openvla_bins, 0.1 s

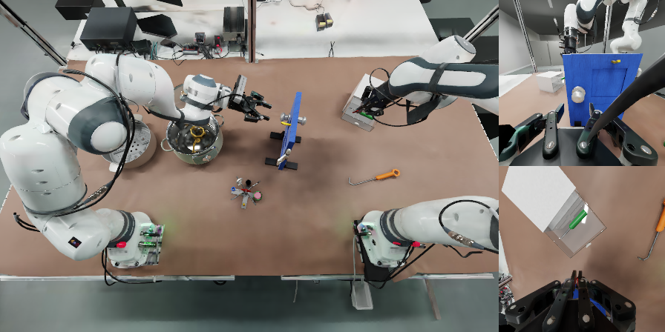R 465 -235 841, -25 22 94, 28 95 -14, 5. L 82 -229 863, 94 28 18, -20 92 -34, 56. Camera 935, -1 -35 -94

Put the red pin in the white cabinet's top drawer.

133 127 131 128 129 114 1 128 128 128 128 128 128 167
